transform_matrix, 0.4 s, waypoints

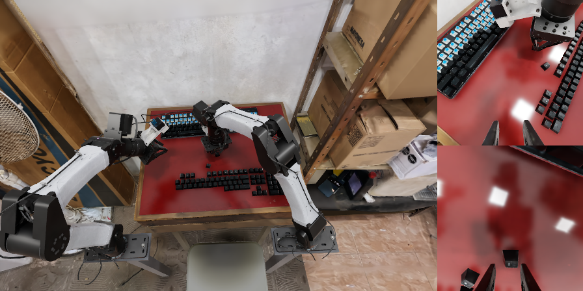R 342 -28 27, 1 1 -100, 38 -92 -1, 28. L 300 163 134, 41 -56 -72, -81 -59 0, 26. Camera -164 -28 853, 54 -1 -84, -4 -100 -1
right matrix: 0.923 0.384 0.011 0.342 0.384 -0.923 0.011 -0.028 0.015 -0.006 -1.000 0.027; gripper: 0.028
left matrix: 0.426 -0.809 0.406 0.300 -0.581 -0.588 -0.563 0.163 0.694 0.004 -0.720 0.134; gripper: 0.026

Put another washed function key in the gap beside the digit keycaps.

right matrix: 0.923 0.384 0.006 0.343 0.384 -0.923 0.009 -0.029 0.009 -0.006 -1.000 0.016
left matrix: 0.435 -0.804 0.404 0.300 -0.582 -0.594 -0.556 0.163 0.687 0.007 -0.727 0.134; gripper: 0.027
